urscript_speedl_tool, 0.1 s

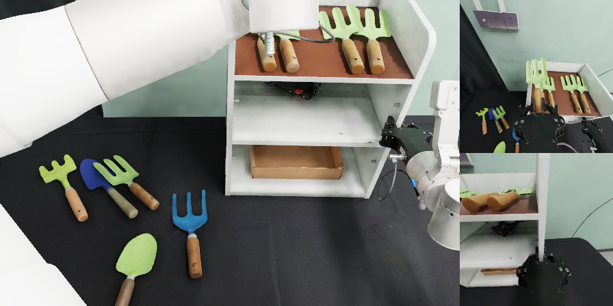R 324 502 567, 1 21 98, 100 0 -1, 11. L 43 274 559, -2 49 87, 100 -7 6, 20. Camera 719, 2 72 69, 100 -3 0

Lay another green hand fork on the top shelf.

speedl(in_tool([0.000, 0.000, 0.000, 0.00, 0.00, 0.00]), a=5) # right
rq_move(255) # right
speedl(in_tool([-0.009, 0.052, 0.011, -0.04, -0.02, 0.04]), a=5) # left
rq_move(255) # left
